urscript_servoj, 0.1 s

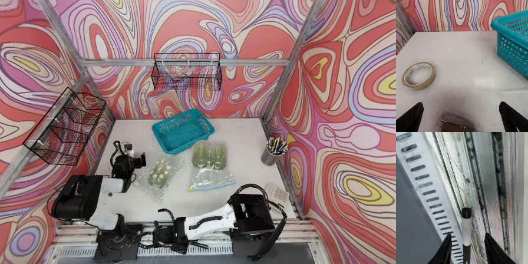R joints 98 102 64 -47 1 21, -32 15 40, 2 7 -100, 97 -26 0, 38. L joints -2 90 20 45 -6 0, 380 303 87, 91 7 -40, 6 -100 -4, 90. Camera -124 -55 897, 64 -1 -77, -2 -100 0
servoj([1.7050, 1.7775, 1.1092, -0.8283, 0.0213, 0.3699]) # right
rq_move(149) # right
servoj([-0.0428, 1.5706, 0.3557, 0.7822, -0.1097, 0.0013]) # left
rq_move(0) # left

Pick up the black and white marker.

servoj([1.7053, 1.8167, 1.0617, -0.7513, 0.0179, 0.3542]) # right
rq_move(151) # right
